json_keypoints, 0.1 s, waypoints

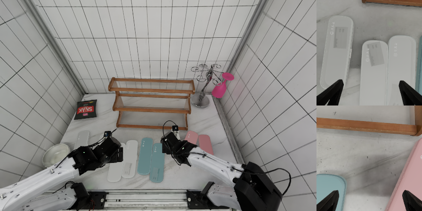R 261 -152 63, 58 1 -82, 1 -100 0, 93. L 199 186 96, 48 2 -88, 6 -100 1, 93. Camera -56 -59 791, 65 0 -76, -1 -100 0
{"right": {"points": [191.7, -152.8, 160.7, 260.5, -95.5, 62.9, 261.6, -208.1, 62.7]}, "left": {"points": [141.6, 184.0, 201.4, 202.1, 130.2, 96.5, 195.7, 242.5, 95.5]}}

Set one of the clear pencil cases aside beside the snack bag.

{"right": {"points": [182.6, -130.4, 161.8, 244.3, -75.1, 58.4, 245.0, -187.7, 59.9]}, "left": {"points": [121.3, 169.7, 208.2, 168.3, 117.9, 95.6, 160.0, 230.1, 96.7]}}
